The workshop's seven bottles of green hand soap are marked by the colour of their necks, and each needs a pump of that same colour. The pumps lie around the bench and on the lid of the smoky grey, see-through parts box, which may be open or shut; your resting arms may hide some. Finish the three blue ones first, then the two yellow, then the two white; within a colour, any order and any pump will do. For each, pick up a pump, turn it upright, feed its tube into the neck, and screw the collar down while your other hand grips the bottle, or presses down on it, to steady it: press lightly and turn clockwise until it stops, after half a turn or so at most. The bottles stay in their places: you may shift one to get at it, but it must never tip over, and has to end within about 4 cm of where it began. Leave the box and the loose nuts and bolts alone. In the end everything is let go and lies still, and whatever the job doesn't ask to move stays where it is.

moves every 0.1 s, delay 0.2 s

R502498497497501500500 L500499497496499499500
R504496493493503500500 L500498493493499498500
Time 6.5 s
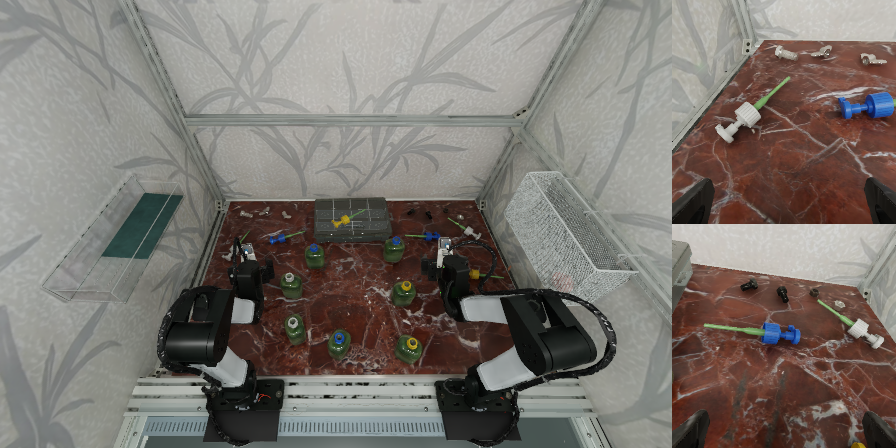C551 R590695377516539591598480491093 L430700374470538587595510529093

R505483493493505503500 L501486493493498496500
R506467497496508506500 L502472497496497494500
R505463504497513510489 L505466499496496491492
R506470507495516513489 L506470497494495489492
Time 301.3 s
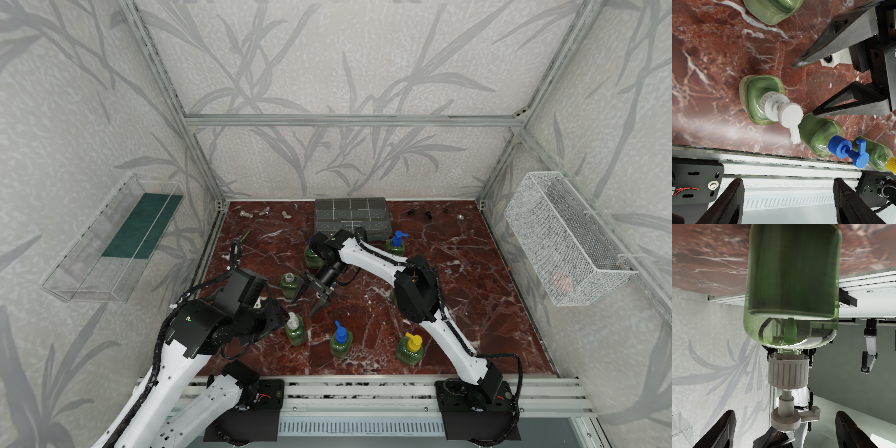C551 R479685329439537430577508437059 L470669311532588535581455537055

R507485515514495518507 L503502527503468498500
R505491511515495519507 L505511519500475502500
R504494510515495519500 L506517513496482505500
R503494508516494520505 L503522509494488508500
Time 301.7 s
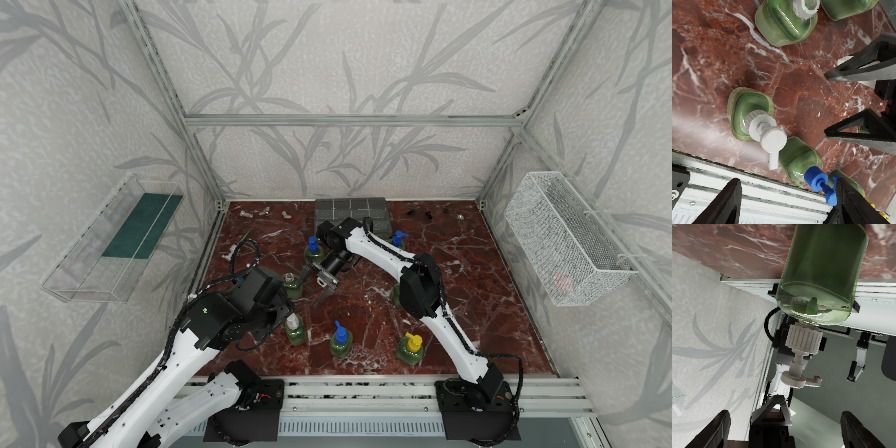C551 R481680334435537433576530443067 L473671317523588541569455557057

R501490507518494523500 L499525507493492510500
R501488505518494524505 L497519505496495508500
R502486504519494525500 L496513503498497507500
R502478504520494527505 L497505503500498504500
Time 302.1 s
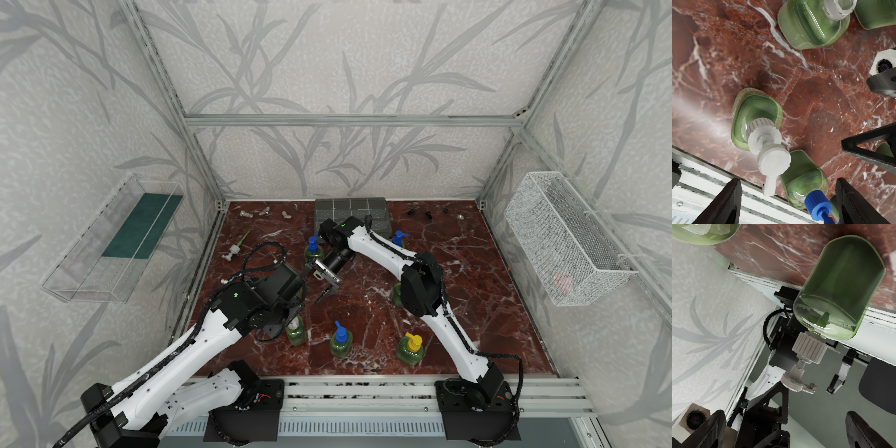C551 R482683336434537435573549453073 L475680319511594532567469567057

R502471505522494529500 L496500502502499503500
R502471505522494529505 L496499502502499502500
R502474503522494529500 L496499501502499502500
R503477502522494528505 L496499501502499502500
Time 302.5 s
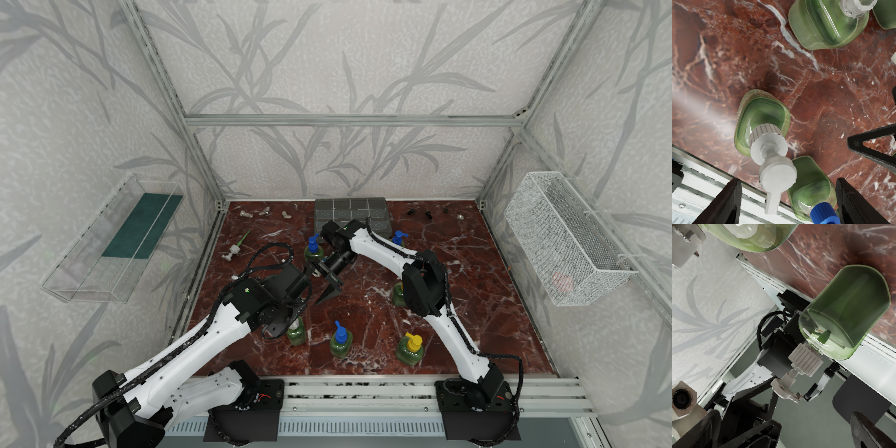C551 R482682337431534437564569467079 L475681319510595531567471568057

R504478502522494528500 L496499501502499502500
R504478503522494529505 L496499501
R504477503522495529500 L497499500
R504481503522495529505 L497500499
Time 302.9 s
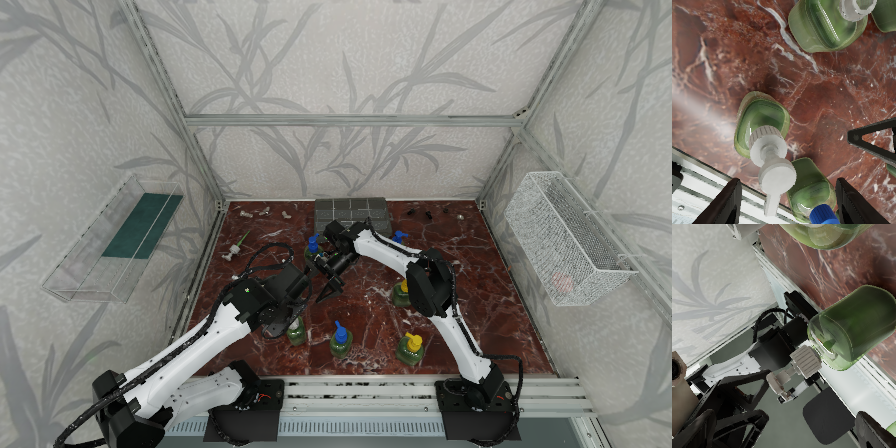C551 R483682337428531438550585484085 L474681319509594532567471568057

R504483503522494529500 L498500499
R503485504522494529500 L499500499
R503487504522494529500
R504491503521495528500
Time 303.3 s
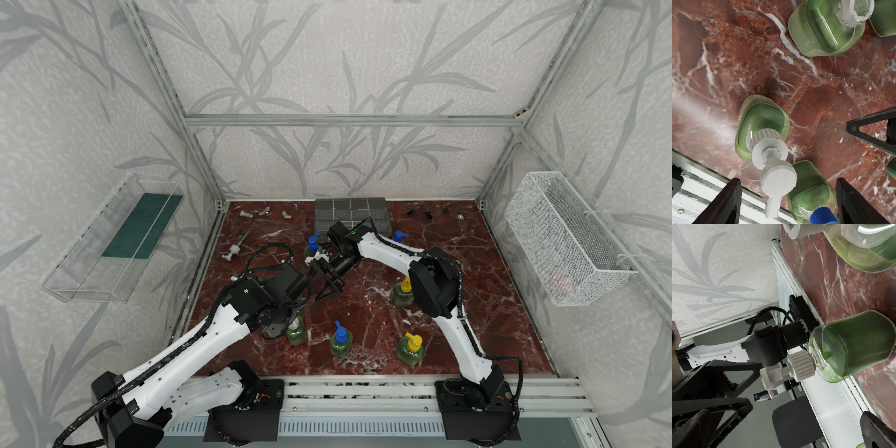C551 R484683338425527439532595503090 L474681320508594533567470568057

R504491503522495528500
R503490504522495529500
R503487505523495529500
R504489504523495529500
